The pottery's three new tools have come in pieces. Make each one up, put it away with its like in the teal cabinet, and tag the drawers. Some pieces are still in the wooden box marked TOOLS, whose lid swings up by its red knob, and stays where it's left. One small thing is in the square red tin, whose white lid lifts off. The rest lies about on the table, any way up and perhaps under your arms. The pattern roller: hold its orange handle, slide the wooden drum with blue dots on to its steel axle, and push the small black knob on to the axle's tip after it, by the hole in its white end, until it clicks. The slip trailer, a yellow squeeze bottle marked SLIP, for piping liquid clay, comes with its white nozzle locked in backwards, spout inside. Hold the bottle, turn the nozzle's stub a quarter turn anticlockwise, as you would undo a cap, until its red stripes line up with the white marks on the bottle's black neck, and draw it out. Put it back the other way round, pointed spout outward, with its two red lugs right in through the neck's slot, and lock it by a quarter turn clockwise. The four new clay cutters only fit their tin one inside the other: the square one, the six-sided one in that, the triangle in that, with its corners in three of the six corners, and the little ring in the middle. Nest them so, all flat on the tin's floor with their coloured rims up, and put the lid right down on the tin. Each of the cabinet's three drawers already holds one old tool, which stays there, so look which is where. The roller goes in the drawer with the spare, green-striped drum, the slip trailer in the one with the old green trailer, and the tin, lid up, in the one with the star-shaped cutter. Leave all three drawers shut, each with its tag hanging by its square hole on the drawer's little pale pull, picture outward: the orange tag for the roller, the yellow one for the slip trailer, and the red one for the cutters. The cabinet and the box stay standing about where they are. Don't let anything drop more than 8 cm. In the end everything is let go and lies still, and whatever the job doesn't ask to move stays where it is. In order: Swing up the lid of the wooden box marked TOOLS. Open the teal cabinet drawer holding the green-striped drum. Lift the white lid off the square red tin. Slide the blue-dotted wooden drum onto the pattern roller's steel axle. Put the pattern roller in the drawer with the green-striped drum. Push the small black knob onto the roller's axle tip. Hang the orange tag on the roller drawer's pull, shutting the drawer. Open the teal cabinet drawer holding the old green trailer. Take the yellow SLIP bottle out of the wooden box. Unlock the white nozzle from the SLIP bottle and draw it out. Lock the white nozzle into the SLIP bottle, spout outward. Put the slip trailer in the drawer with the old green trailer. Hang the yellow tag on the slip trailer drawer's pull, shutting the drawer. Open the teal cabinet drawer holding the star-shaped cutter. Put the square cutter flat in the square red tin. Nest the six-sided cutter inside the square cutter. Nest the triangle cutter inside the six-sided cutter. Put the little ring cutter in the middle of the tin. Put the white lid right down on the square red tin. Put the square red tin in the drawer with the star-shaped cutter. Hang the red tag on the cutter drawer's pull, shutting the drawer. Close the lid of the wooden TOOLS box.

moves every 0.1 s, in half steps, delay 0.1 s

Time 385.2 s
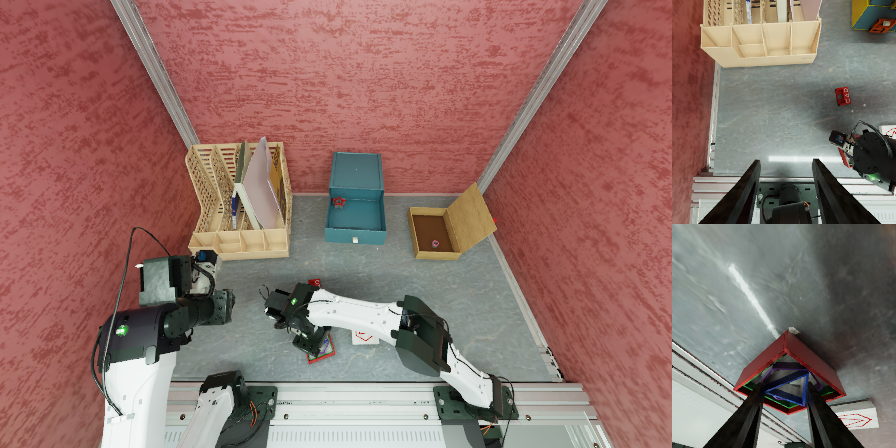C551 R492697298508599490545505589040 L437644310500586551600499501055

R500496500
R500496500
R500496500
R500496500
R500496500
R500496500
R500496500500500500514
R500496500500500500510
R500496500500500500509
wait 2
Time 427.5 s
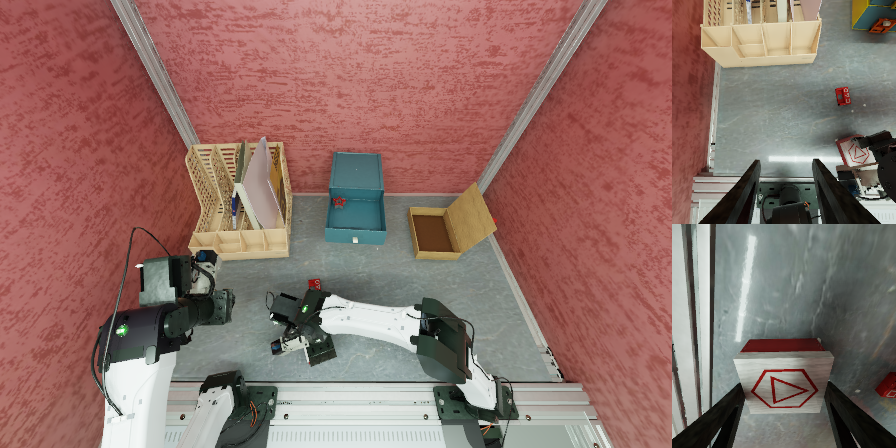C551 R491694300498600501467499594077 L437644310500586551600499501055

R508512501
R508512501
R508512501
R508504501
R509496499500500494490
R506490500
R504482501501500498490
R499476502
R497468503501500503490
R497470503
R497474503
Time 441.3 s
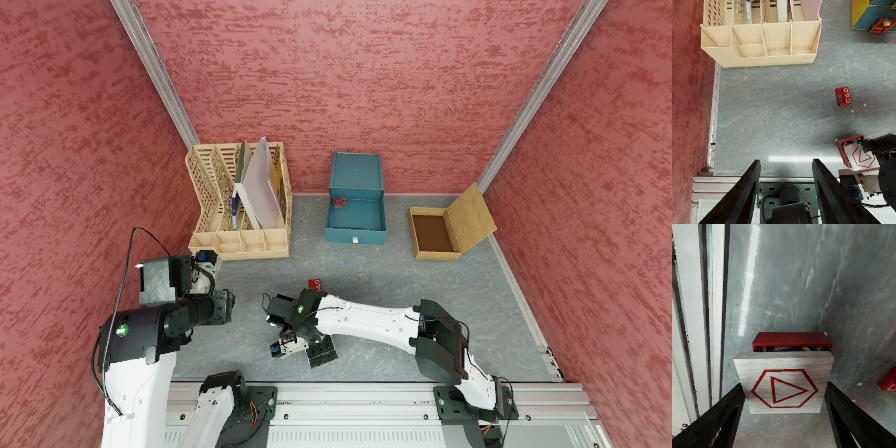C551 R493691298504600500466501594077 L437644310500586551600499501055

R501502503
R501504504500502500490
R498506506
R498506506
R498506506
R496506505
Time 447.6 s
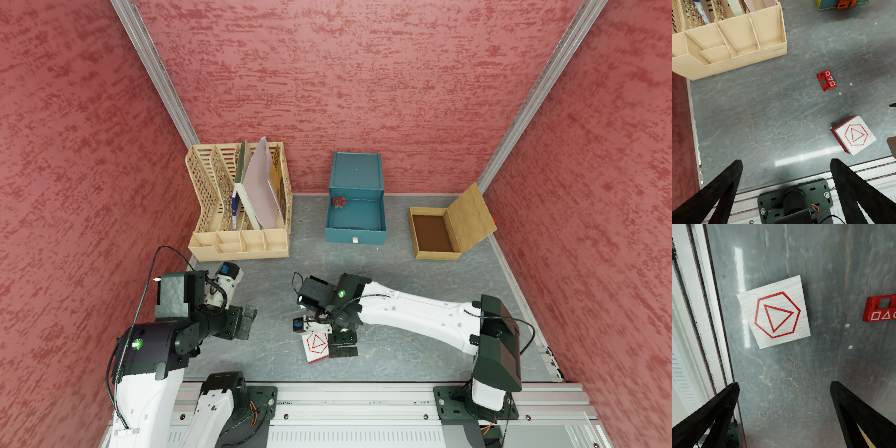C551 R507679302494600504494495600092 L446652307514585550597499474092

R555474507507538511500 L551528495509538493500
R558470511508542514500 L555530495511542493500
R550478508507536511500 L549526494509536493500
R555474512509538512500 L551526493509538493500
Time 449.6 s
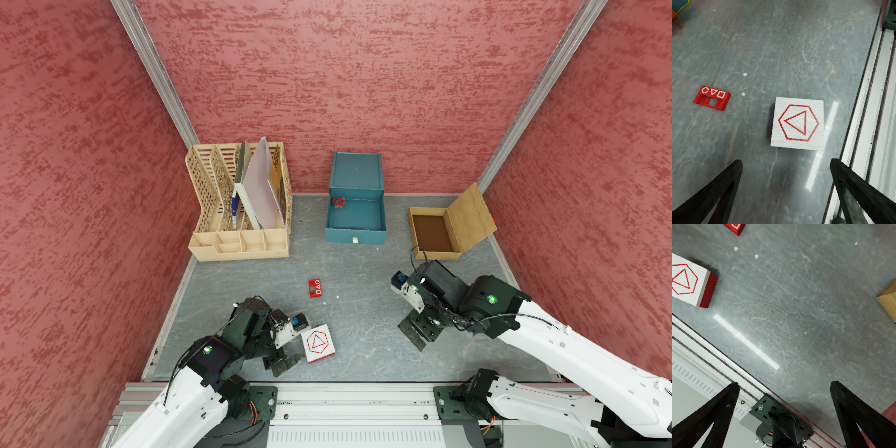C551 R555660306485595526574493567092 L478683297558577525539500408092

R566488505508536503500 L528518500503512491500
R572488507508538503500 L521496508506504489500
R585482508509544505500 L515492506503504491500
R588476509511544506500 L511496500501504492500
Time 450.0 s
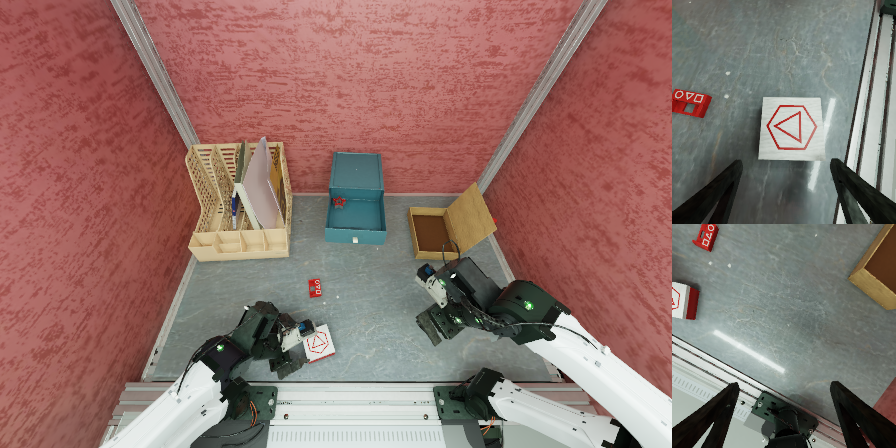C551 R566656307487593533586494551092 L481688297560577522534501406092

R585476508511542506500 L508498496498504493500
R580476508512538509500 L509500493498504495500
R549482505509522505500 L507500494
R540478506511518506500 L504500495
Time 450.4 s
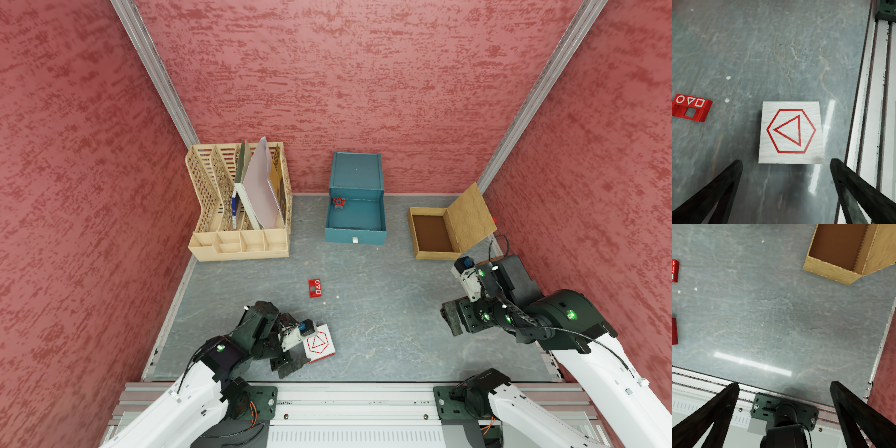C551 R581653308494591541597495525092 L482687297561576522533500406092

R531478507511516506500
R540476513513522505500
R532476512513516505500
R524478511511512504500
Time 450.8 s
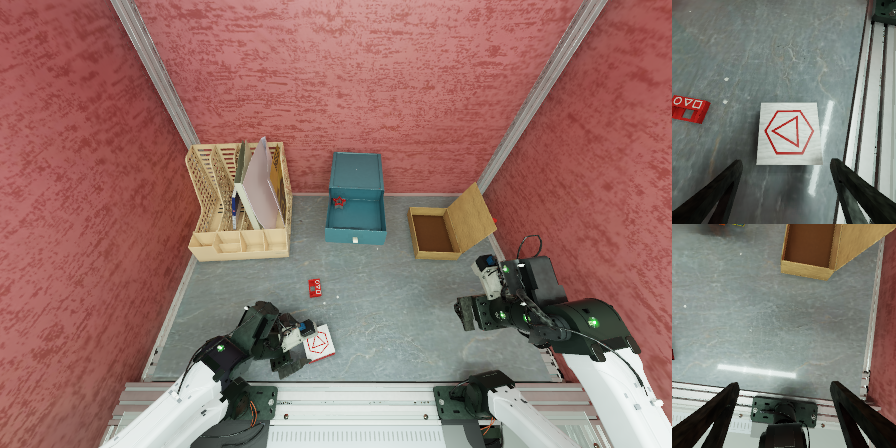C551 R588650308498590544599497513092 L482687296562575521532499405092

R519480511509510503500
R516482508510508502500
R514484509510506502500
R514484509510506502500
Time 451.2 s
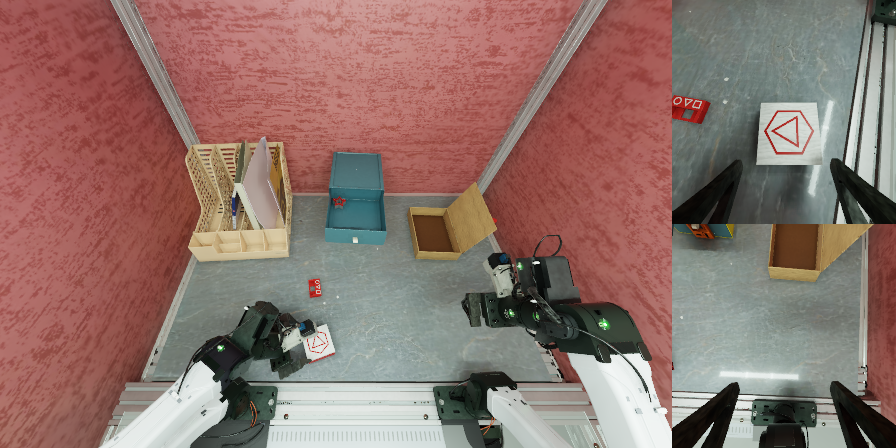C551 R592649309500589546600498505092 L482687296562575521532499405092

R514484509510506502500
R514482509510506502500
R509484510510504502500
R504486508508502501500
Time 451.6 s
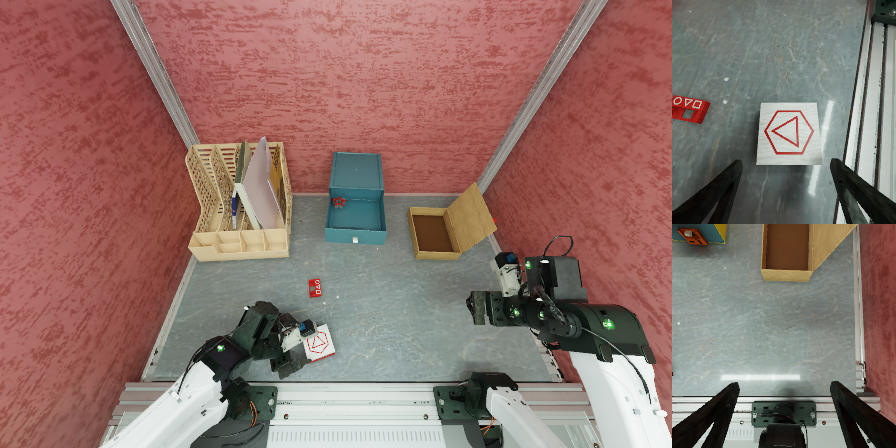C551 R595648309501588547600498500092 L482687296562575521532499405092

R499488508508500501500
R497488508508498501500
R499488508508498501500
R499488508509498499500
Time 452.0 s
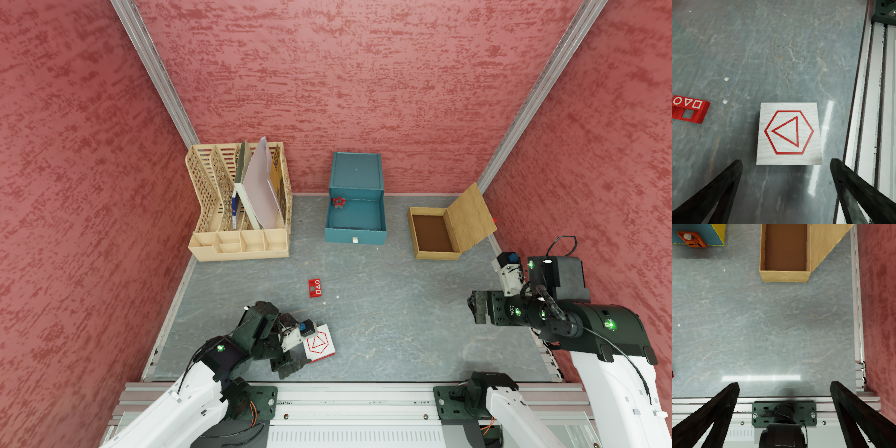C551 R595648309501588547600498500092 L482687296562575521532499405092

R499490508507500498500
R499492508507500498500
R501494509
R502496507
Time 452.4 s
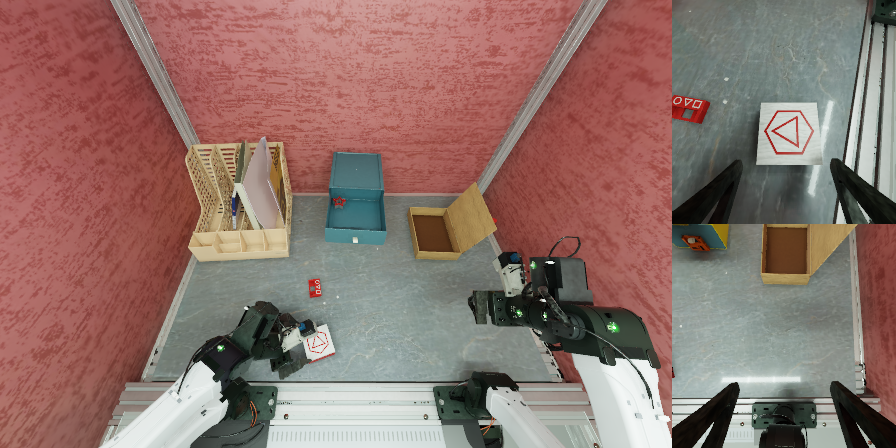C551 R595647309501587549600499500092 L482687296562575521533499405092

R501498504
hold
hold
hold
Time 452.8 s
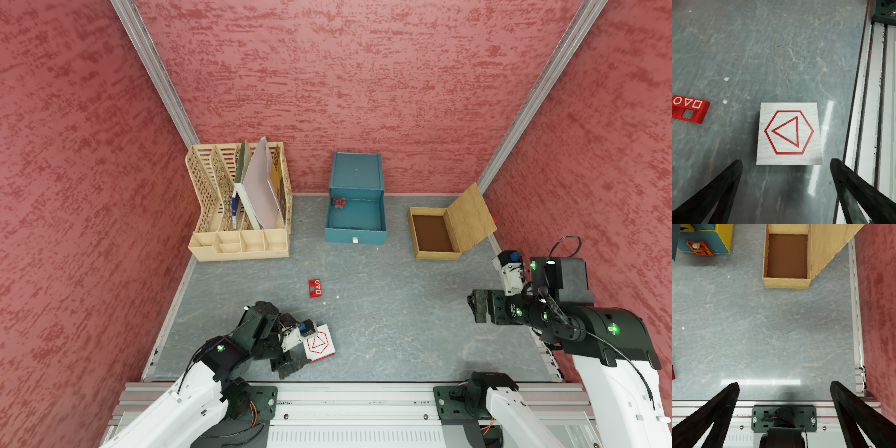C551 R595646310501586551600499501092 L482687296562575521533499405092

hold
hold
hold
hold
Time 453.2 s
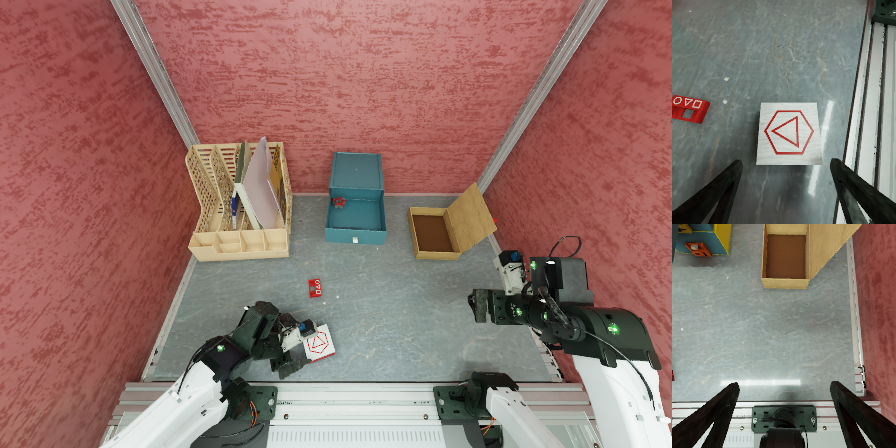C551 R595646310502586551600498500092 L482687296562575521533499405092

L518508509503500497500
L532512516506500496500
L541516521507498494500
L537506528508496495500
L530502528509494493500
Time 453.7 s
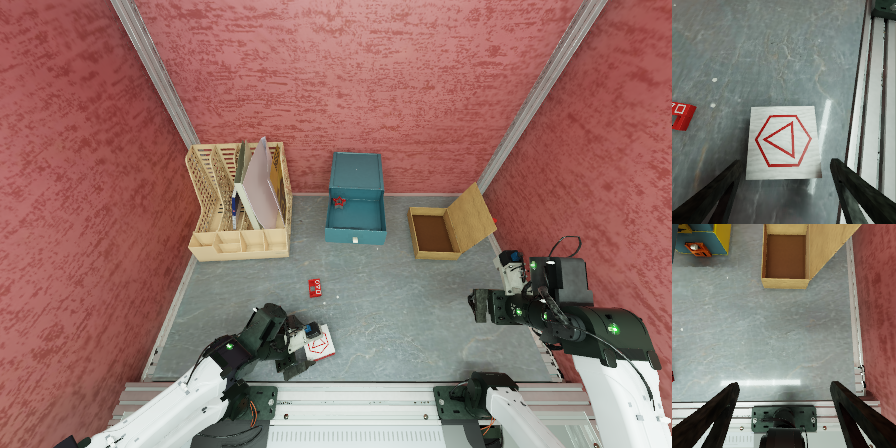C551 R595646310502586551600498500092 L486691296562576519531498405092

L526502522508496495500
L522506515506498496500
L519508511
L517508511503500497500
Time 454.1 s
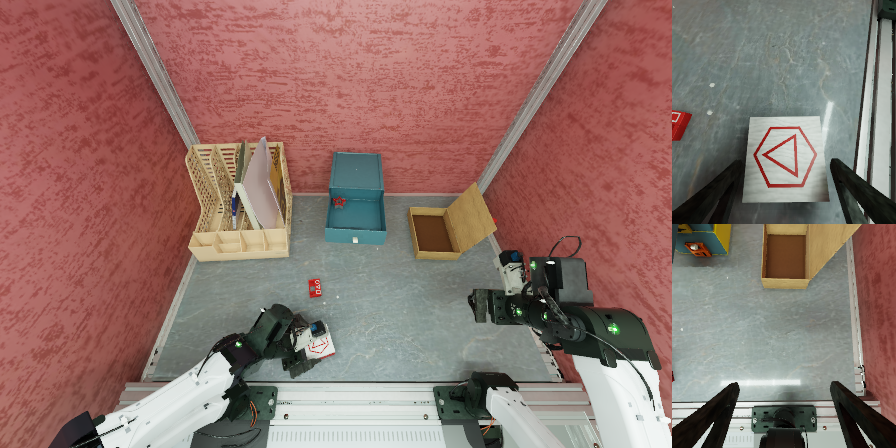C551 R595646310502586551600498500092 L489693297563575520531499405092

L516508510
L516510510503500499500
L514504509
L512500509
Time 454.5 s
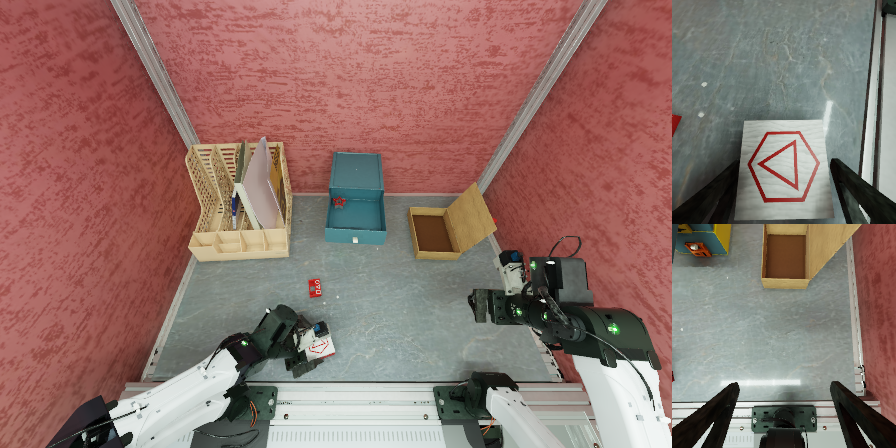C551 R595646310502586551600498500092 L490695297562576518531498405092

L507494509506500496500
L507494509506500496500
L505496508
L506496507
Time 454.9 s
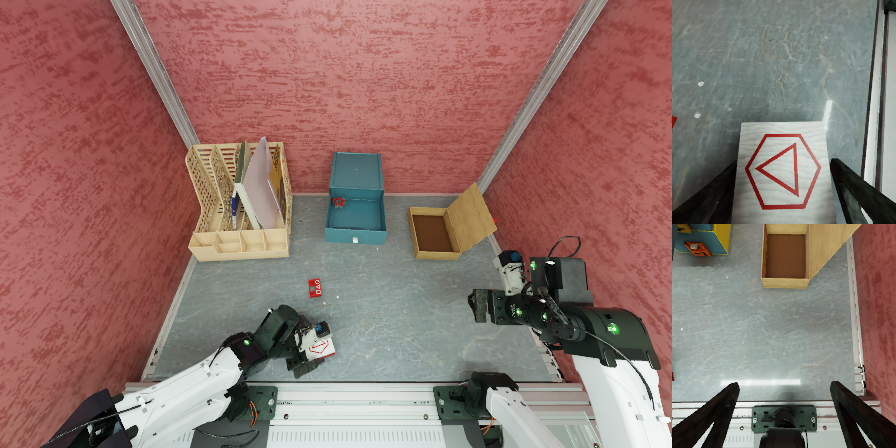C551 R595646310502586551600498500092 L491696297562576518531498405092

L504498506
L501498503
hold
hold
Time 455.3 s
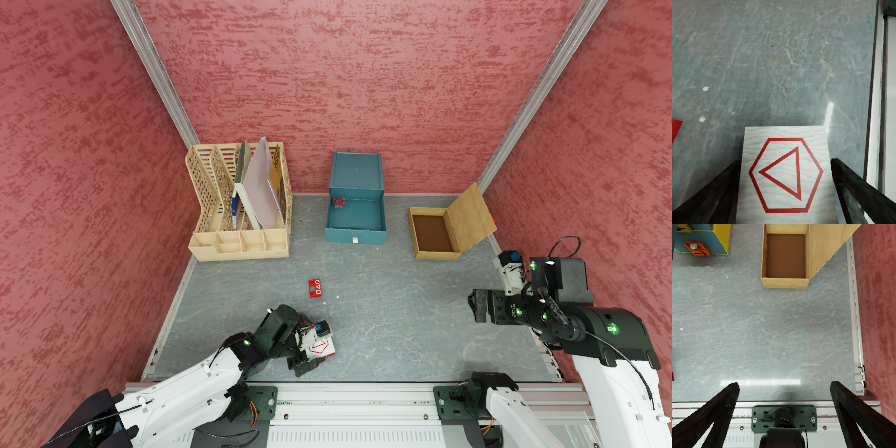C551 R595646310502586551600498500092 L491695298563575520531499405092

hold
hold
L500500500500500500460
L500500500500500500460
L500500500500500500460
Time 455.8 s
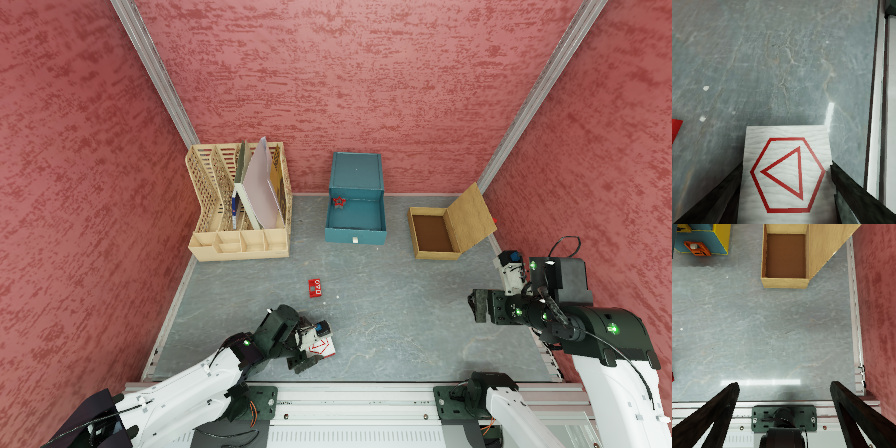C551 R595646310502586551600498500092 L491695298563575520531499405078

L500500500500500500460
L500500500499500502460
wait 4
L494476493496500505490
L486454486490498509490
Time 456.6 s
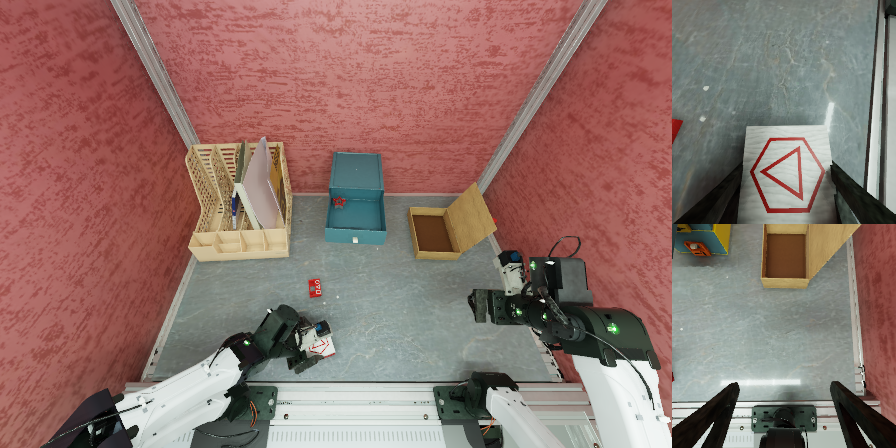C551 R595646310502586551600498500092 L491695298563576520531499405078

L501418515497492503490
L526388552507486492490
L543378582512482485490
L548376596514478484490
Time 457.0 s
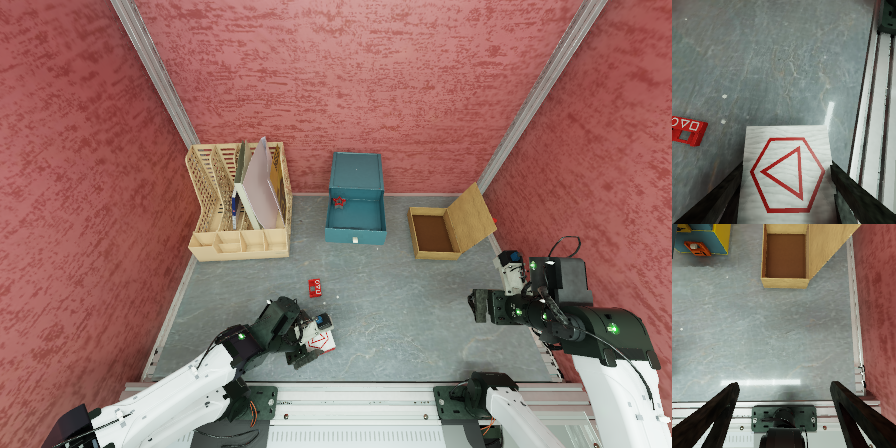C551 R595646310502586551600498500092 L492684301561576522534500406078

L545384599512476485490
L542386601513474483490
L542382601515474482490
L542380601515474482490
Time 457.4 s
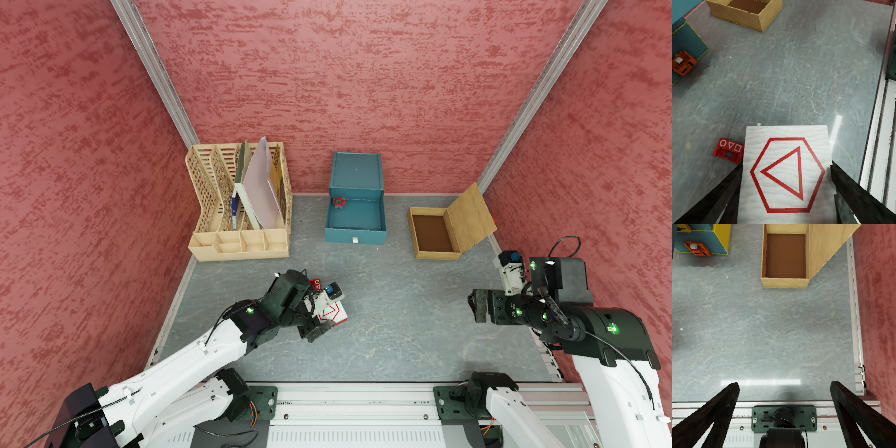C551 R595646310502586551600498500093 L500669315561573531543503410078

L542380601513472481490
L541378602513472481490
L539378604514472480490
L537378603514472480490
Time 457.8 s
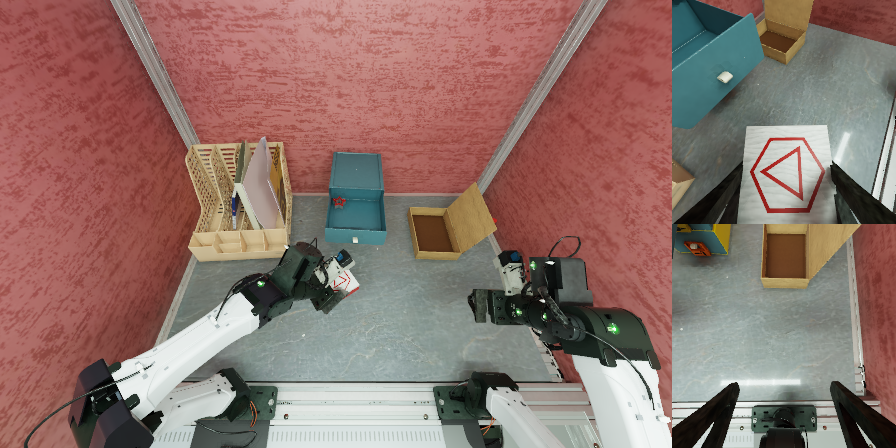C551 R595646310502586551600498500093 L507654329561568541553504415078

L535380602514472480490
L535378602514472480490
L533382608514470480490
L530386611512466479490
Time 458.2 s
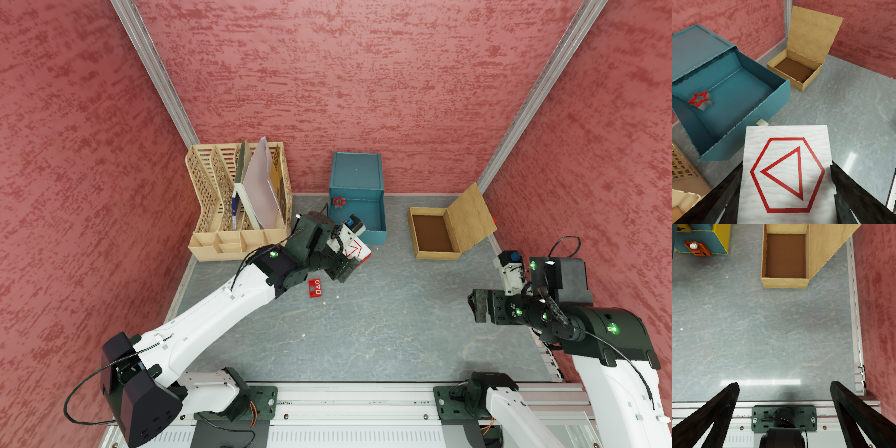C551 R595646310502586551600498500093 L514639343559562551563504422078

L521416610507462481490
L516442606504460484490
L508464599500460487490
L505484598497460490490
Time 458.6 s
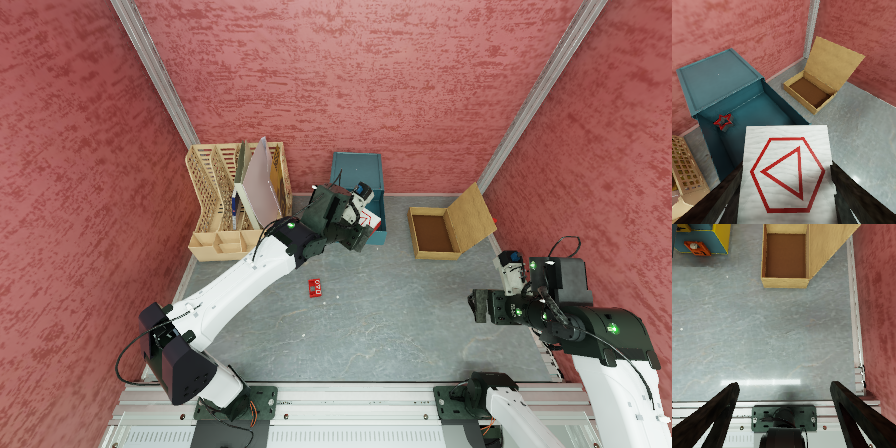C551 R595647310502586551600498500093 L520630358554559561574501433078

L500492598495458492490
L499492591496460492490
L500492592499462491490
L500492587501464492490
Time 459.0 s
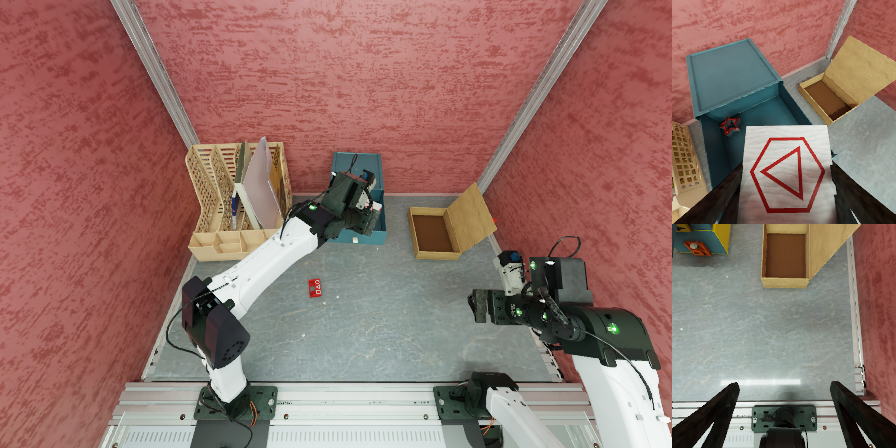C551 R595647310502586551600498500093 L524634371543563565584498446078

L499488583503468492490
L496484569503472492490
L494480557505478491490
L495476549507480492490
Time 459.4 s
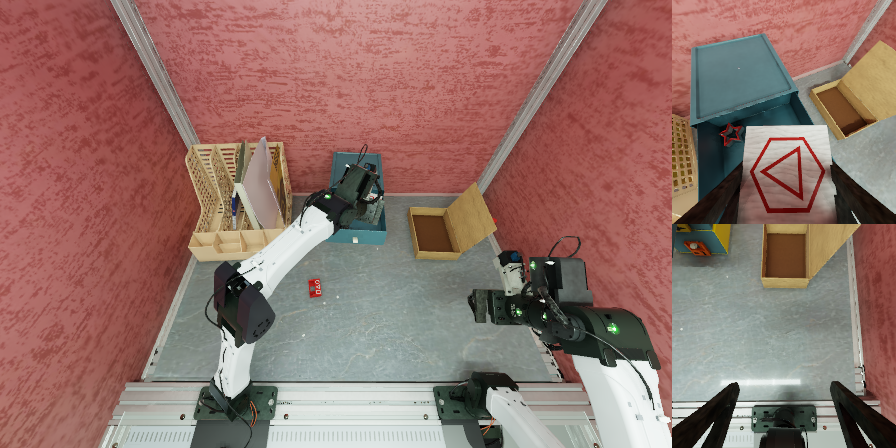C551 R595647310502586551600498500093 L526638381534565568590497457078

L495472547509484493490
L496472545509484493490
L496476541509486493490
L494476538509488493490
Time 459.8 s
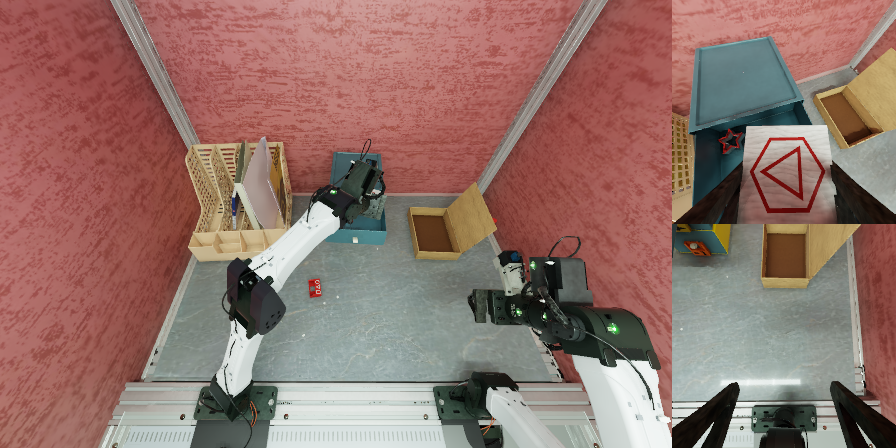C551 R595647310502586551600498500093 L528638385532565569592496462078

L493476538509488493490
L494474538509488493490
L493472536509488493490
L491474531509490493490
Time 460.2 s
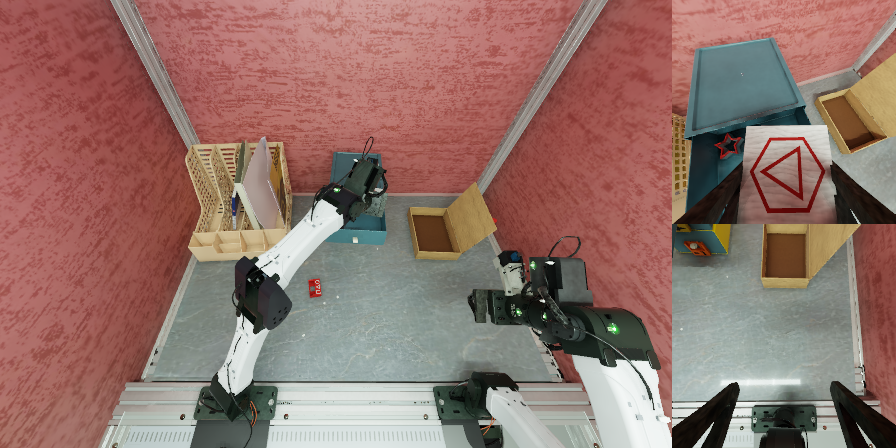C551 R595647310502586551600498500093 L529638388530565570593496464078

L487474525509492493490
L485474522508492495490
L487474523508492495490
L487474523509492493490
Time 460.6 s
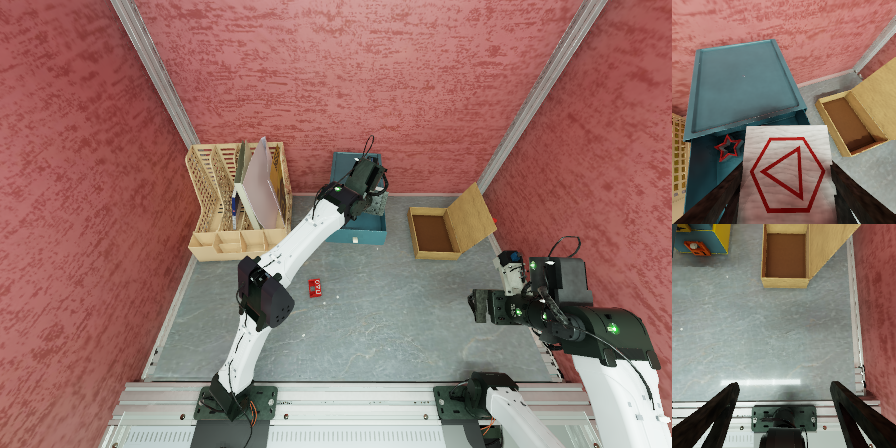C551 R595647310502586551600498500093 L529638389530565570593496465078

L491476520508494495490
L494480515507496494490
L501482509506498496490
L506484507506500496490
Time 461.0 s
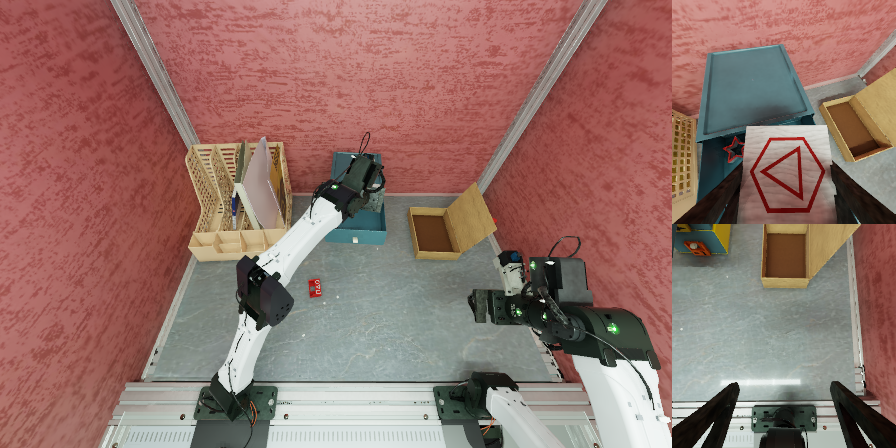C551 R595647310502586551600498500093 L527637391528563572594495468078

L508490503
L506498502
L504502499
L503504497
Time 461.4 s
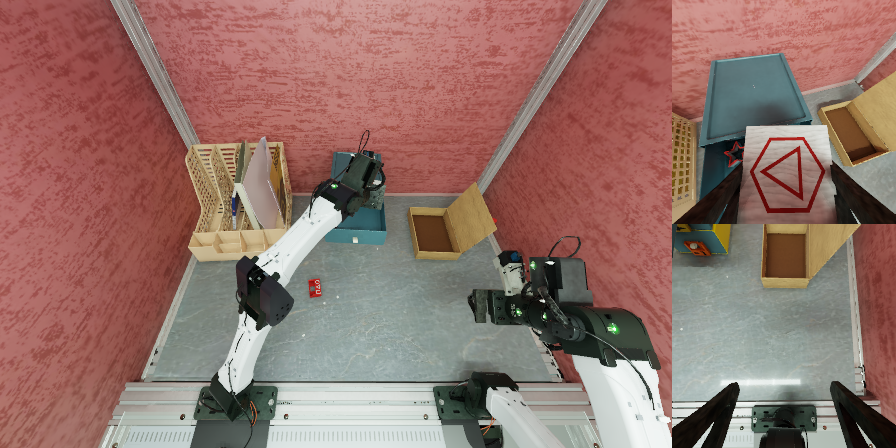C551 R595647310502586551600498500093 L527635392529561574595494468078

L503504499
L503504499
L501504498
L501504498
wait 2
L499518496495500502490
L500534494492500505490
L500550494488500509490
L500564494486500510490
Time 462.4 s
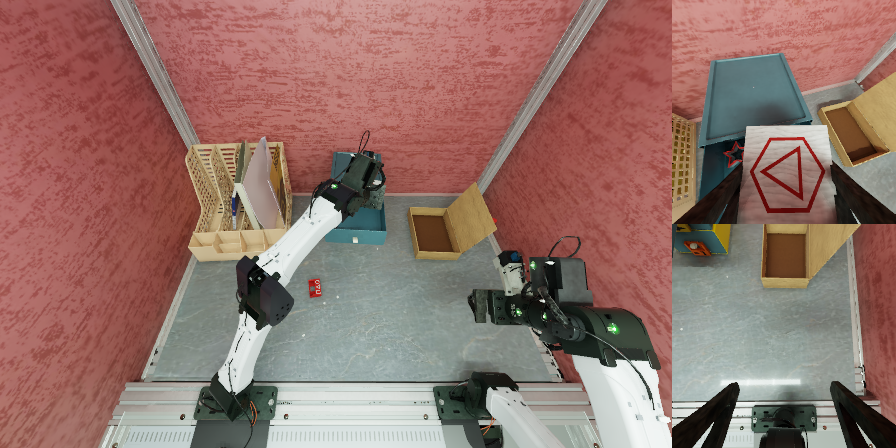C551 R595647310502586551600498500093 L527635392529561574595494468078

L498574495483500513490
L496576492481500512490
L495572492481500512490
L493564489483500511490
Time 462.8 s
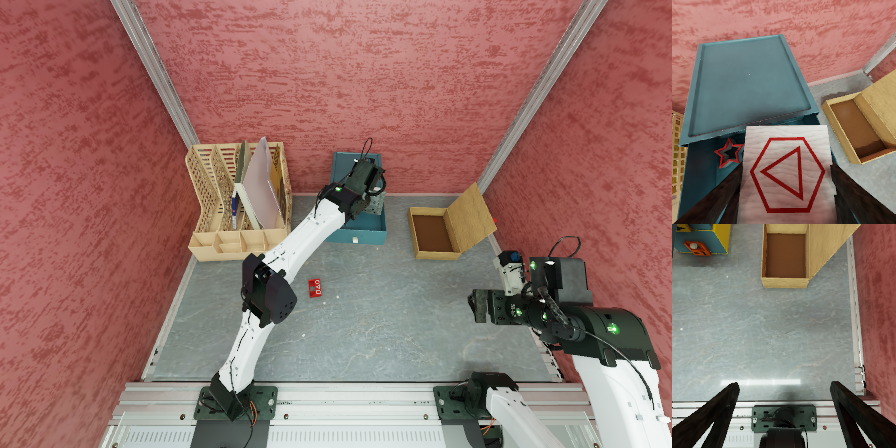C551 R595647310502586551600498500093 L528643392526566571595496468078

L493546489486500508490
L495544490486500508490
L495546490486500508490
L495550490484500509490
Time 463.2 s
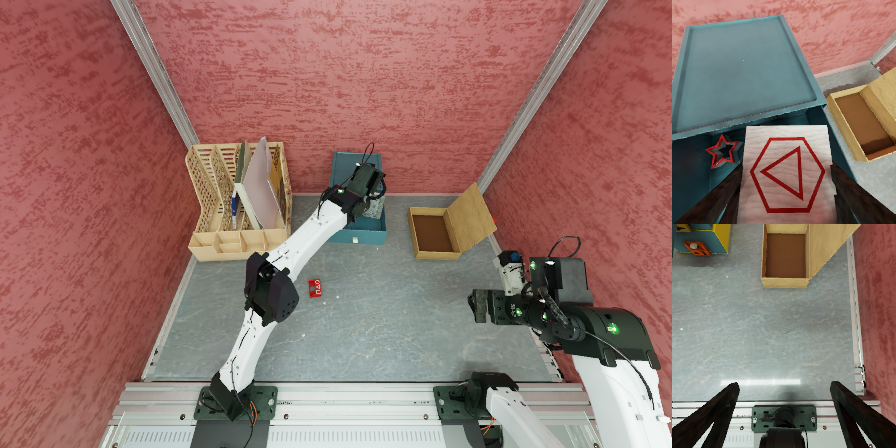C551 R595647310502586551600498500093 L528648392525569568595498468078

L493538489487500506490
L494530487490500505490
L496522488490500505490
L496526488490500505490
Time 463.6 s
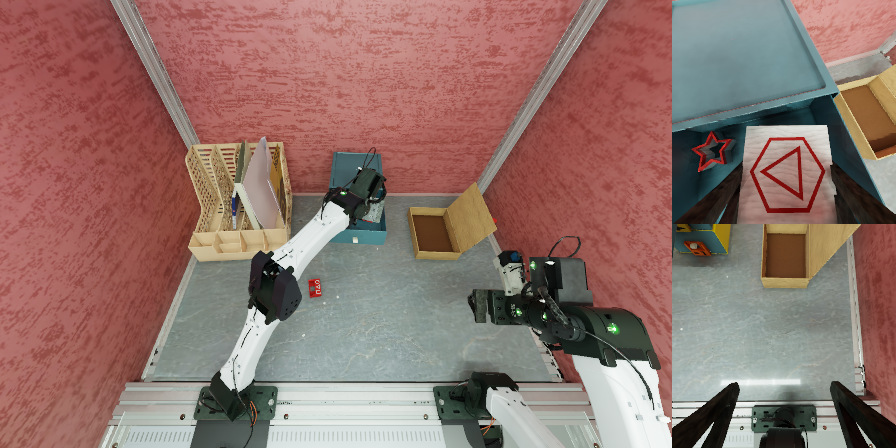C551 R595647310502586551600498500093 L528653392523572566595499468078

L495530490490500505490
L493530489490500505490
L493526489490500505490
L493524489490500505490
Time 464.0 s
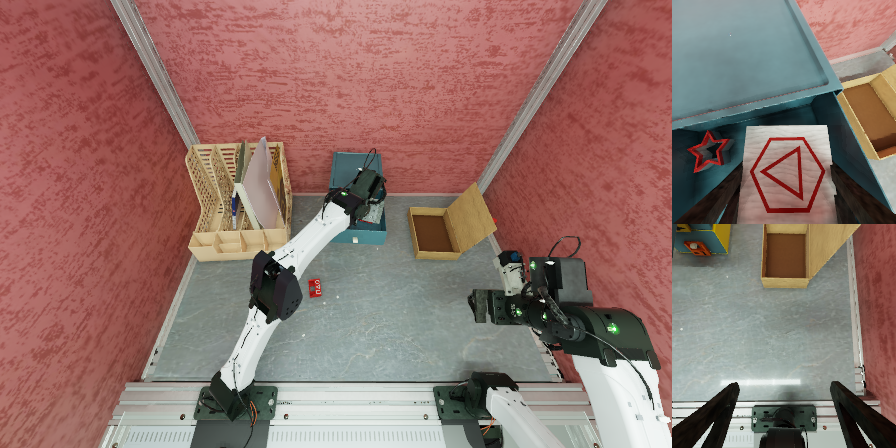C551 R595647310502586551600498500093 L528655393522572565595499468078

L496524488490500505490
L496520488490500505490
L496514488492500504490
L495508490493500502490
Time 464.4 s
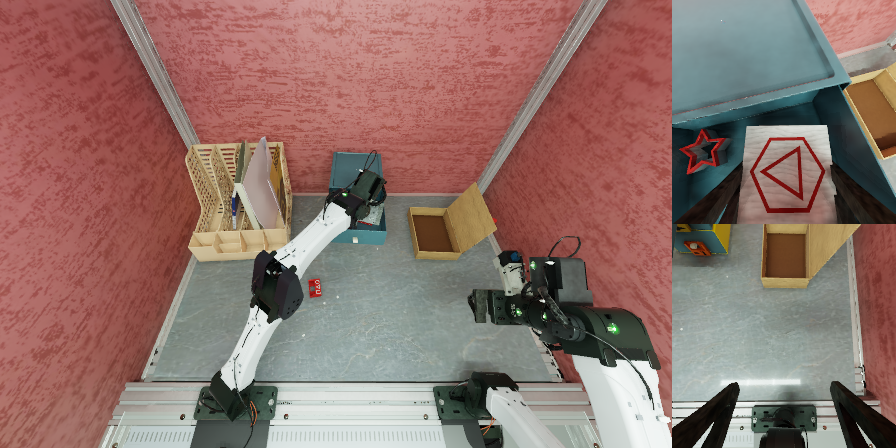C551 R595647310502586551600498500093 L528657392521574564595500469078

L495508490493500502490
L495508490
L497506490
L498506493
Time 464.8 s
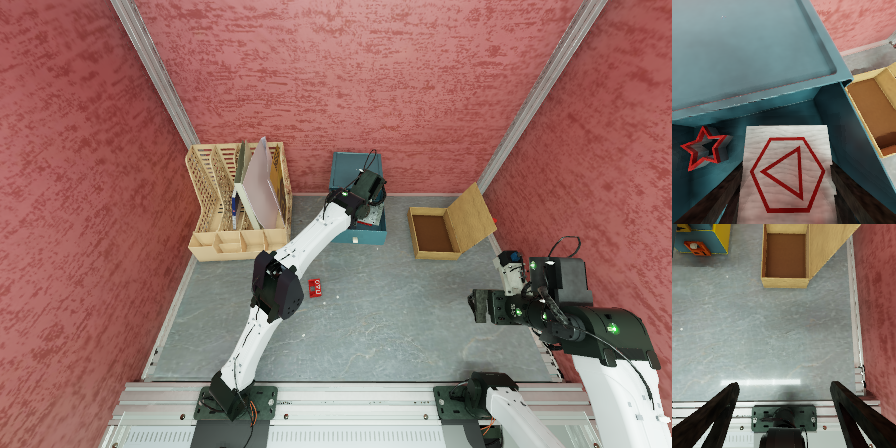C551 R595647310502586551600498500093 L528657392521575563595500469078

L498506495
L498506495
L499506496
L499506496
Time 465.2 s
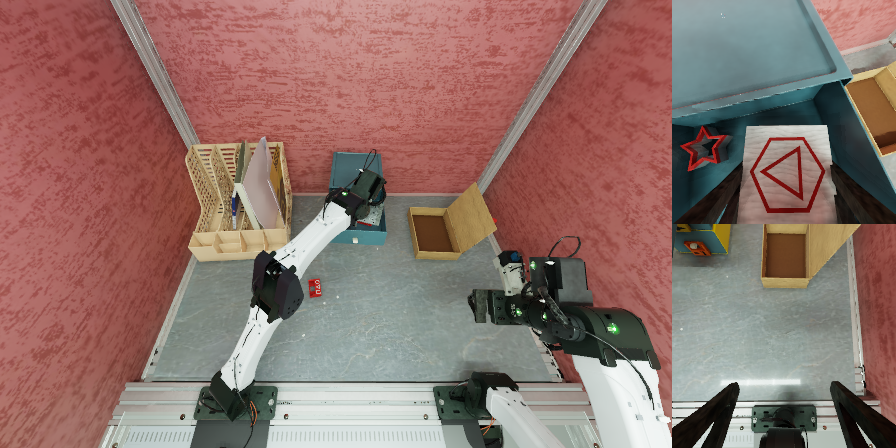C551 R595647310502586551600498500093 L527657391521575563595500469078

L499506497
L499506497
L499506497
L499506497
L498506499
L498506499
L498506499
L501506498
L499506497499500502514
L498506499499500502511
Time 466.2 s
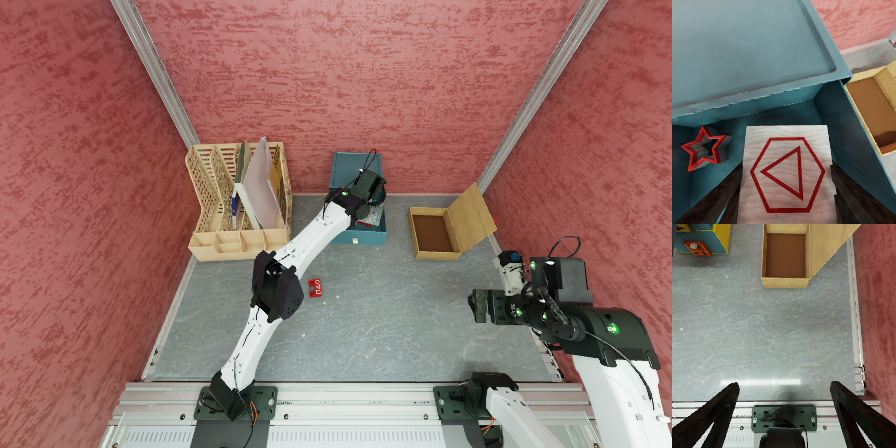C551 R595647310502586551600498500093 L527657391521575562595499469078

L498506499499500502509
hold
L503498503
L503498503
